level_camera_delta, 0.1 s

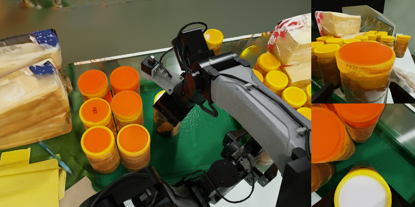R 32 596 369, -34 90 29, 61 -2 79, 69. L 262 647 286, 78 3 62, 62 -1 -78, 92. Camera 728, 0 85 53, 100 0 0

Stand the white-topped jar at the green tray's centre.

R500516500494500498487 L514520510496501508500
